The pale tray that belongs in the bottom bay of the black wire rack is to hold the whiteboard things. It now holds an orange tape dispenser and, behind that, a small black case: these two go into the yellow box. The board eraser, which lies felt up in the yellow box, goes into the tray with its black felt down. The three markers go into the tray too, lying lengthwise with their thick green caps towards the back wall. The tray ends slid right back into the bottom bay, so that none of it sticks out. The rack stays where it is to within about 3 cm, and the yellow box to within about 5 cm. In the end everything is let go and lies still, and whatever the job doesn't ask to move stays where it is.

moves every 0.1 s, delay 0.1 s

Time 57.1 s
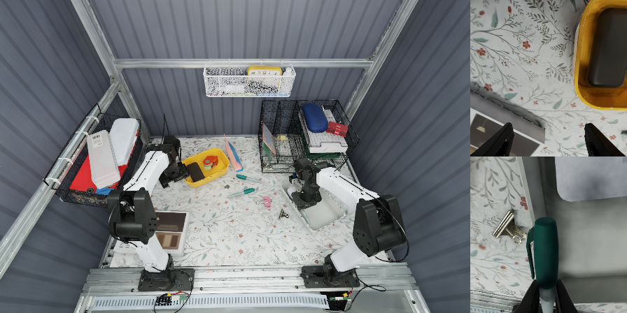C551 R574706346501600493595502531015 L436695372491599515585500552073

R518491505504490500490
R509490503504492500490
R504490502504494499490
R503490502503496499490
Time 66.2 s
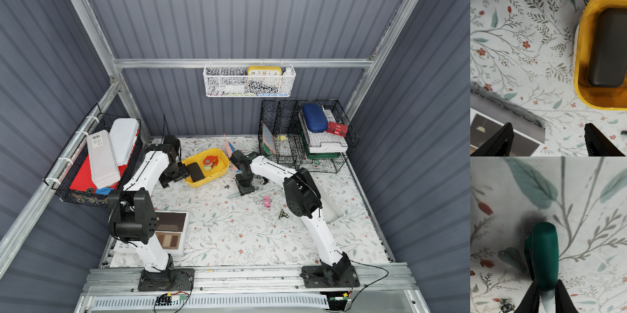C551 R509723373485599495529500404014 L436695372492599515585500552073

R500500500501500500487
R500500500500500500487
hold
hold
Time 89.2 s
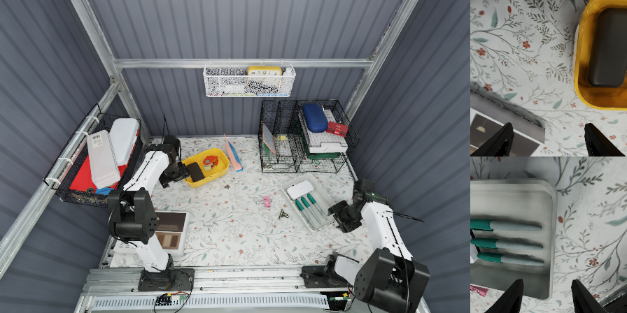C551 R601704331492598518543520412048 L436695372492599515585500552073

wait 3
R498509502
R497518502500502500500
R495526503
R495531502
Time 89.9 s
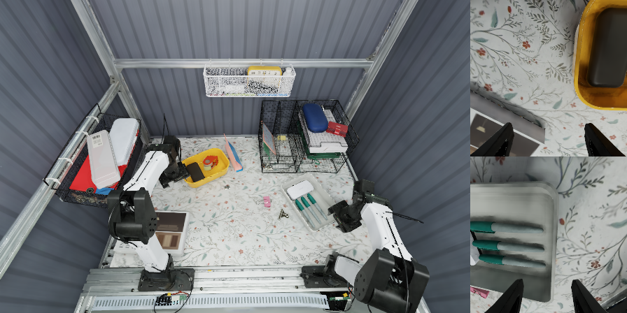C551 R601705332492598519541520411048 L436695372492599515585500552073

R496528503499501501500
R498524503
R498521503
R498521502
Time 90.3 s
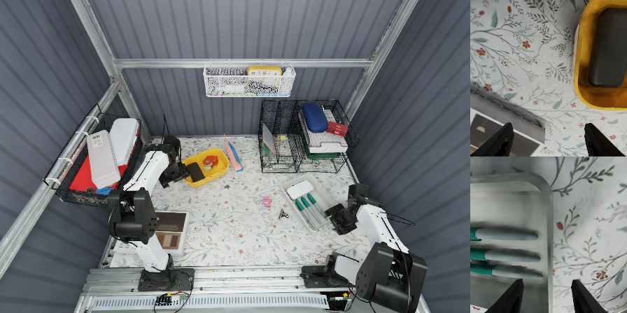C551 R601711332492598518540520410048 L436695372492599515585500552073

R497517500
R497513499
R497509499
R496508498
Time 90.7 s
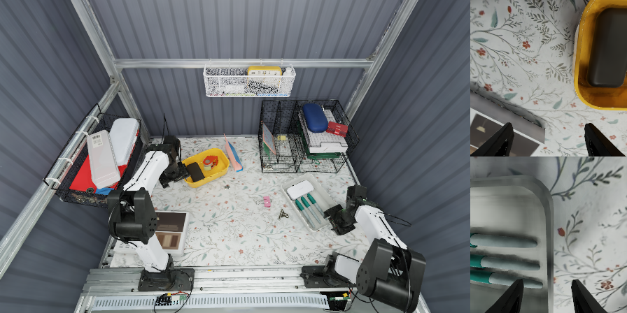C551 R601715333493598520539521410048 L436695372492599515585500552073

R496509496
R496509496
R496507496498499501460
R497504498499499500460
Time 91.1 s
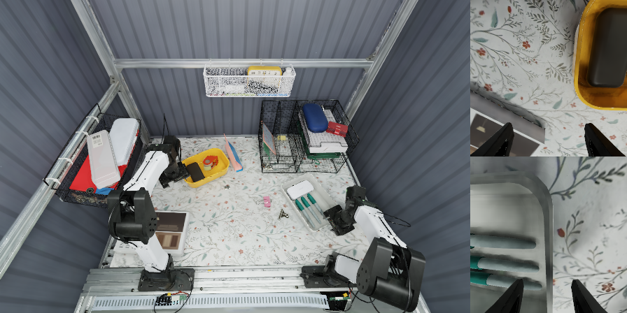C551 R601716332492598519540520410038 L436695372492599515585500552073

R499501500499500500473
R499501499499500500490
R499501499499500500490
R499501499499500500490
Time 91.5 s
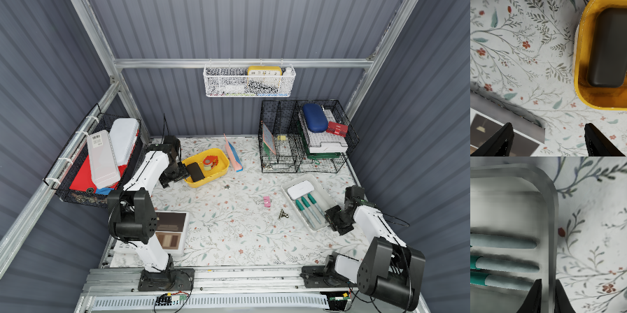C551 R600716332492598519540520411011 L436695372492599515585500552073

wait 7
R499501499
hold
hold
hold
hold
hold
R500491499
R500482499499501501490
R503480501500505501490
R506481504501508500490
R509485508502513500490
R512486511503516500490
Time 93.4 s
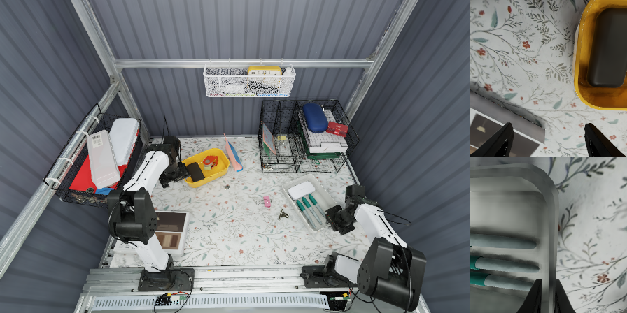C551 R600714331492599515537517409011 L436695372492599515585500552073

R516487514504518499490
R518488516504519499490
R518489518505520499490
R519489519505520499490
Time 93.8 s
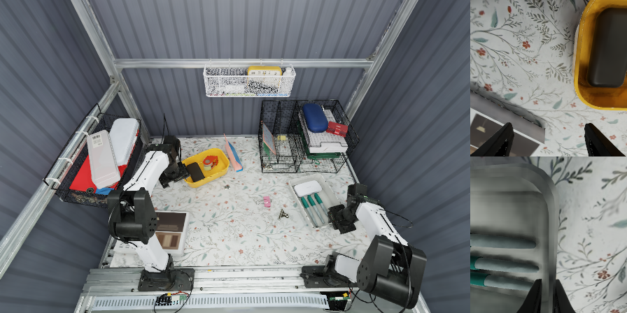C551 R603714332494599514523515404011 L436695372492599515585500552073

R519489518505519498490
R518489518506517498490
R516489517506514497490
R515489516506511498490
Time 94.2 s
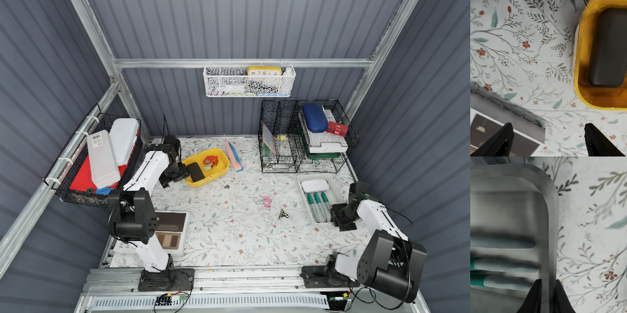C551 R605714333496599514508515401011 L436695372492599515585500552073

R513488515506508498490
R512488515506505498490
R510488514506504497490
R509488514506503497490
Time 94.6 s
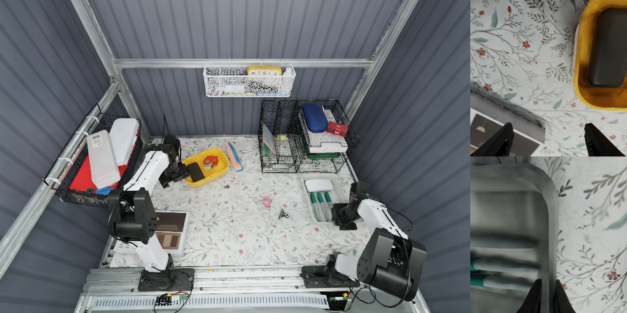C551 R607714334497599514502514401011 L436695372492599515585500552073

R509488514506502497490
R509488514506502498490
R508489513506501498490
R505493509504501499490
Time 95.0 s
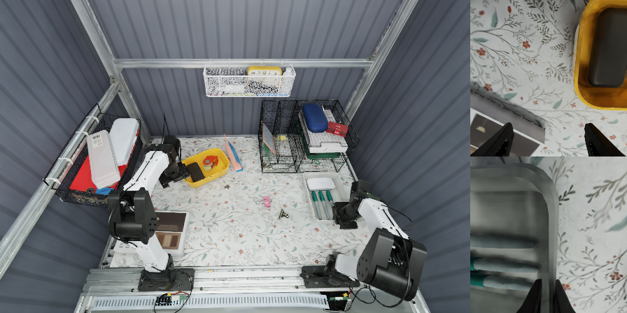C551 R608713335499599515500515401011 L436695372492599515585500552073

R502496505
R500498503
R500498503
R500499502
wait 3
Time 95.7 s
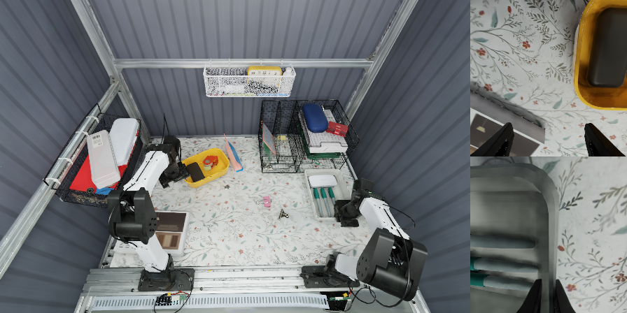C551 R609711337500598518499518402011 L436695372492599515585500552073

hold
R500500510
R501500519
R501500527
R500501531501499499490
R498501536
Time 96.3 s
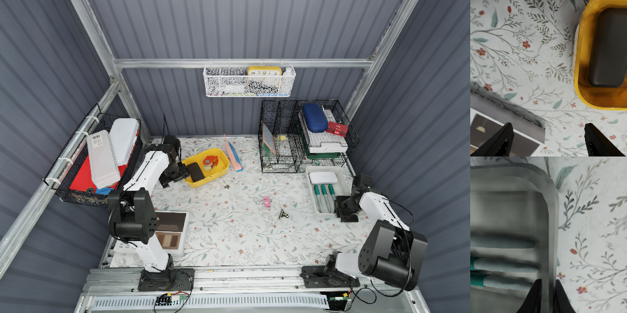C551 R610711343500598519498519402011 L436695372492599515585500552073

R498501542
R499501547
R500501548
R499501547
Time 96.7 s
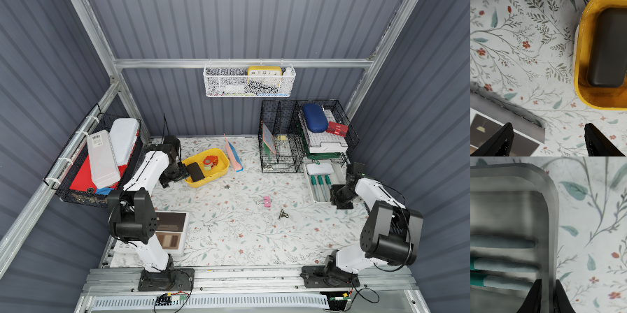C551 R610710357499598520500520402011 L436695372492599515585500552073

R499502546
R498503542
R498504538
R497508527
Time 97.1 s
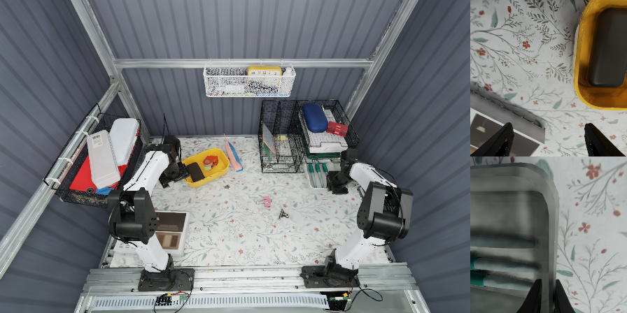C551 R611710374500598522499522402011 L436695372492599515585500552073

R497512519497500500490
R496516510496500500490
R497519507496500500490
R496515505
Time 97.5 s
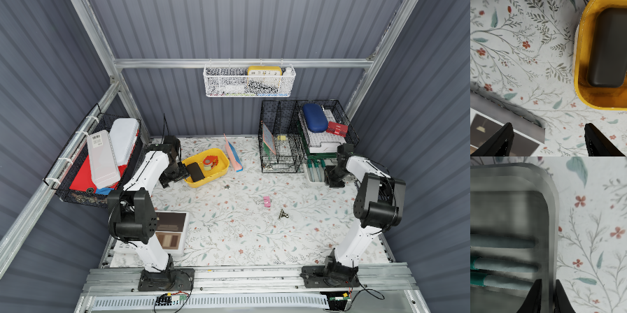C551 R611712381499598521498521402011 L436695372492599515585500552073

R496509503
R496504502
R497503502
R497503502500498498528
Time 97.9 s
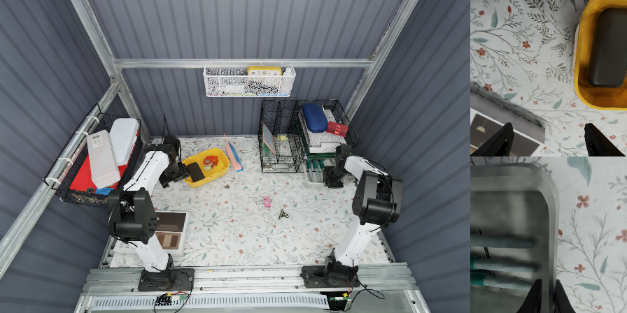C551 R611715381499598520498520402011 L436695372492599515585500552073

R497503501500498499528
R497504499499499499521
R498506493496499499500
R498507490495500500500
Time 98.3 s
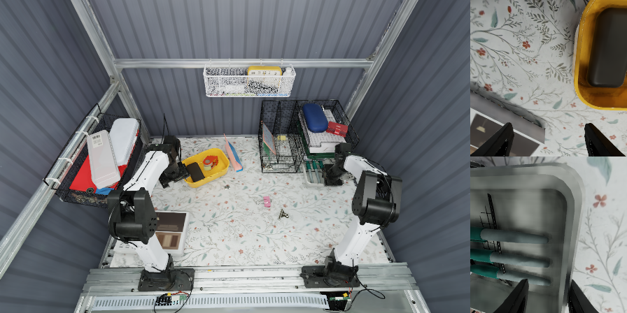C551 R610714385500597524499524403038 L436695372492599515585500552073

R499507489495500500500
R500507489495500500500
R500507491495500500500
R499506492496500500500
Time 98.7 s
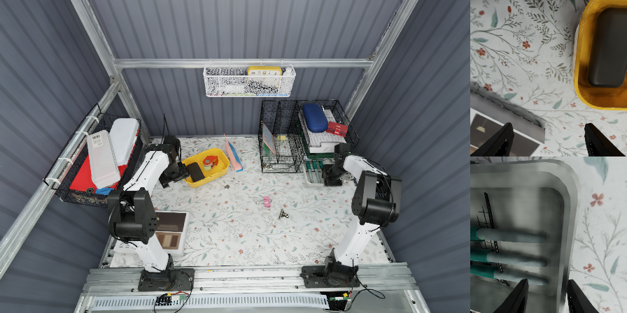C551 R610714384500597522499522403038 L436695372492599515585500552073

R499506494
R499504496
R499503498
R500502499
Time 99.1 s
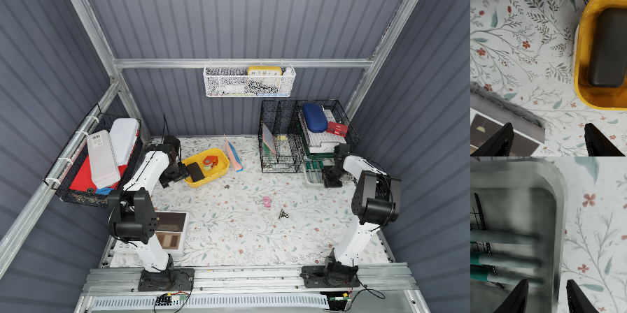C551 R610715382500598520499520402038 L436695372492599515585500552073

hold
hold
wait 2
R500484497
R500469494
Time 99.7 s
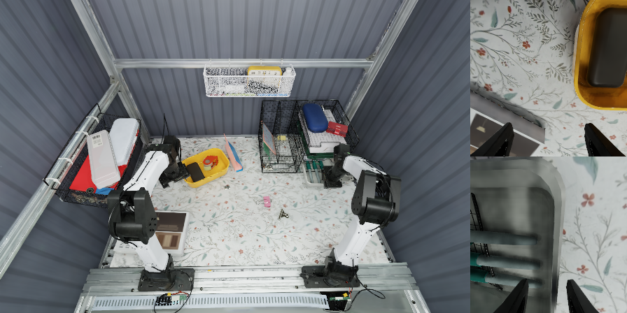C551 R610715382500598519499519402038 L436695372492599515585500552073

R500462491505500500493
R501456492512500499493
R501461486525501498477
R501473480534501499481
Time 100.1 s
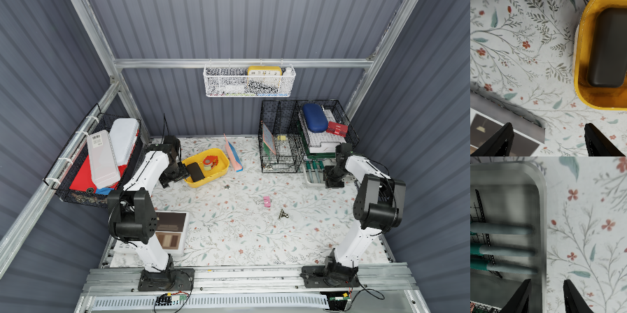C551 R609709377501598521499521402027 L436695372492599515585500552073

R503486485543501499487
R506488501551501499500
R506492521556500498490
R506493533559500497492
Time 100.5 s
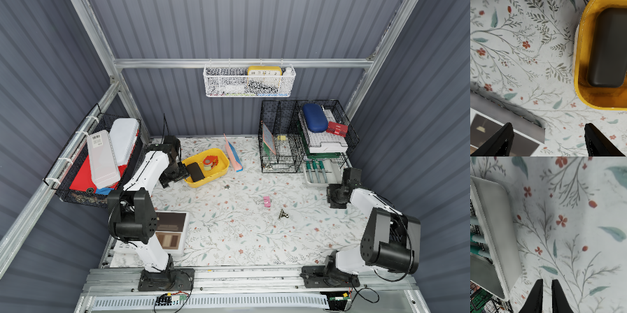C551 R608712363502590543496543410009 L436695372492599515585500552073

R507486540557499496500
R508478542556500495500
R509471544549500495500
R508465545543500495500
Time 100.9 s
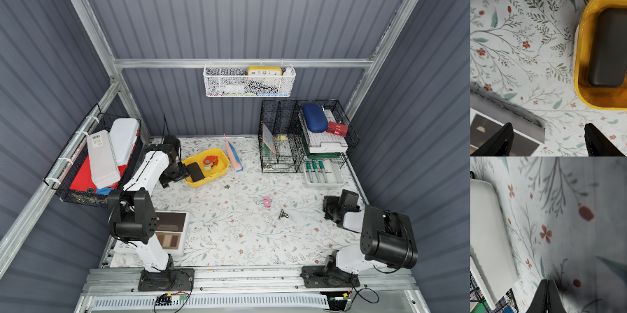C551 R608723364503569573494573432000 L436695372492599515585500552073

R506464543533500496500
R504464540524499497500
R503465540518499497500
R503467543515498497500
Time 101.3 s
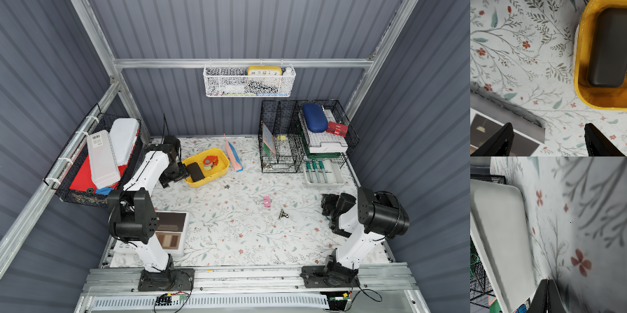C551 R609722373505552585495586449000 L436695372492599515585500552073

R503473544512499498500
R503479544509500499500
R502483545507500499500
R502484546507500499500
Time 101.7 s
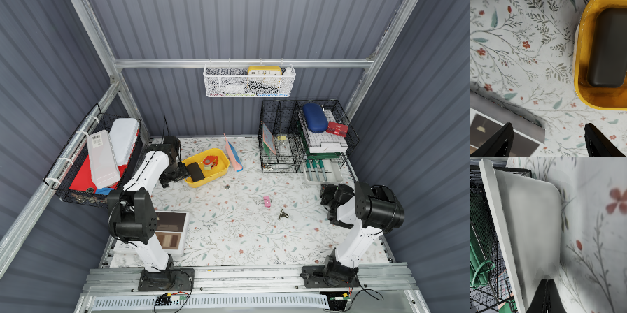C551 R609719383505546589497589454000 L436695372492599515585500552073

R502483546506500499500
R502484545506501499500
R502484544506501500500
R502485544505501500500
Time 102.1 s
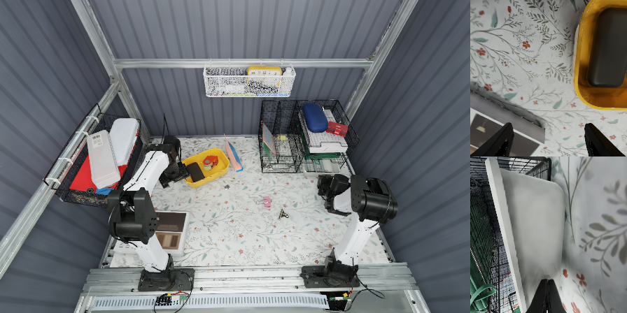C551 R610718397505545589498589455000 L436695372492599515585500552073

R502486538505500500500
R502485534505500500500
R501485529506500499500
R501485527506500499500
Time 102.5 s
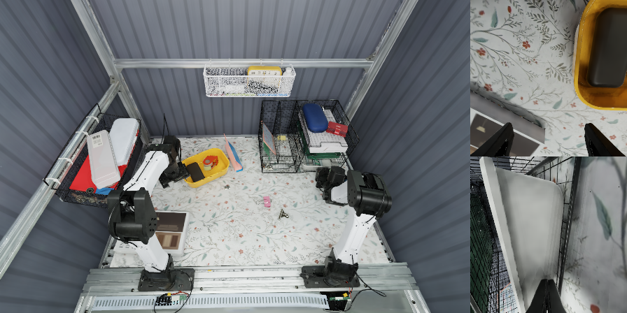C551 R610719407505546589497589454000 L436695372492599515585500552073

R501484521506500499500
R501484516506500500500
R501483512506500500500
R501483512506500500500
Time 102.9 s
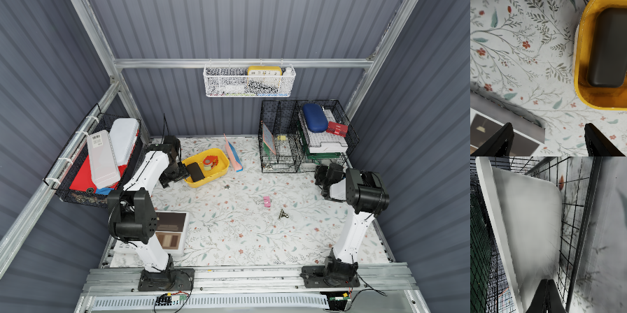C551 R610719410505546589497589454000 L436695372492599515585500552073

R501483512507500499500
R501483511507500499500
R501484510507499499500
R501485509506499499500
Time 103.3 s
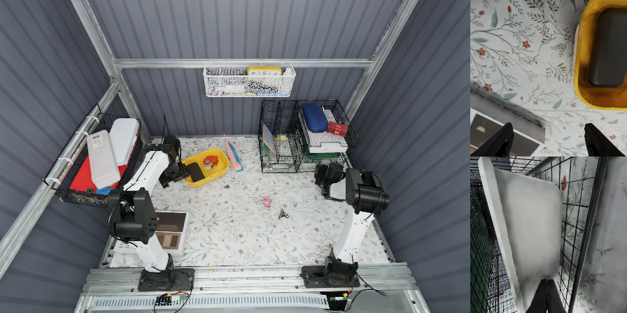C551 R610718411506546589497589454000 L436695372492599515585500552073

R501487507505499499500
R500490505504499500500
R500494502
R499497501
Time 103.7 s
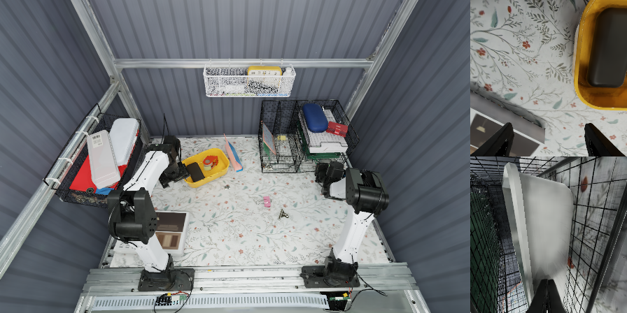C551 R610716413506542591498591458000 L436695372492599515585500552073

hold
hold
hold
hold
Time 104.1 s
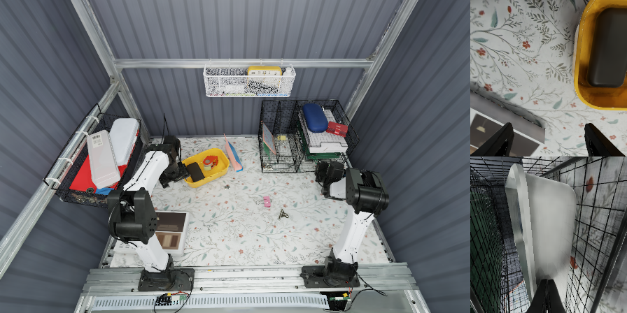C551 R610715413506541591498591459000 L436695372492599515585500552073

R500498483
R500497467
R499490447500500500530
R502479438500501499530
R504468442502501498540
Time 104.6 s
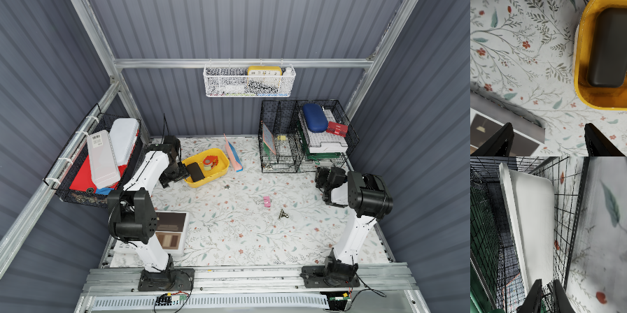C551 R609715402504543590497590458020 L436695372492599515585500552073

R503464447502500498531
R501475458499499498520
R500490463495499499505
R499507475492499500500
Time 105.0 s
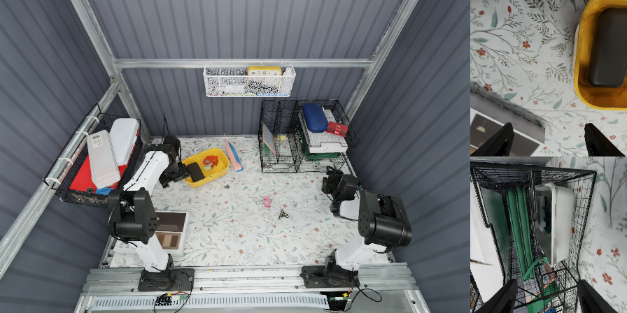C551 R610699389506534594498594466060 L436695372492599515585500552073

R498518480491499501500
R498521485491500501500
R499519487492500500500
R500516488493500500500
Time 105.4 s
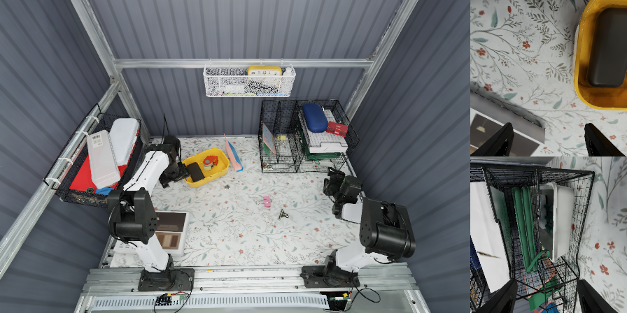C551 R610698386505535593498594465060 L436695372492599515585500552073

R500515489493500500500
R500512490495500500500
R500506494497500499500
R500502497
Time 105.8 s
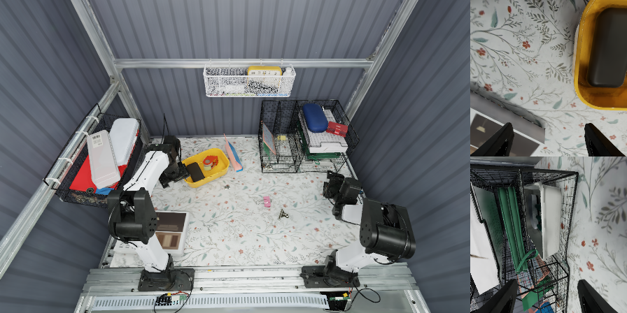C551 R609702384505540591498591460060 L436695372492599515585500552073

hold
hold
hold
hold
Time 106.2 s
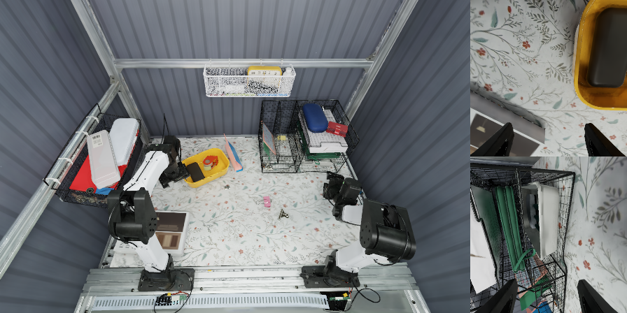C551 R609702383505541591498591459060 L436695372492599515585500552073

hold
hold
hold
hold
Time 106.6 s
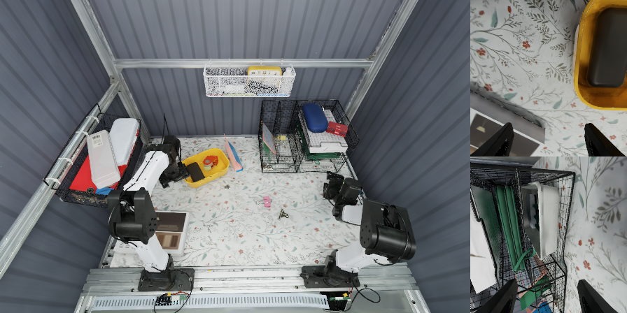C551 R609702383505541591498591459060 L436695372492599515585500552073

hold
hold
hold
hold
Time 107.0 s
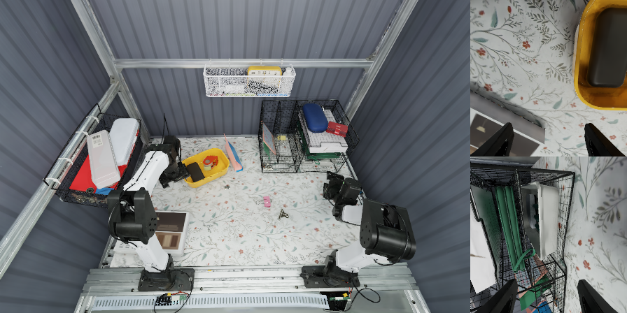C551 R609702383505541591498591459060 L436695372492599515585500552073

hold
hold
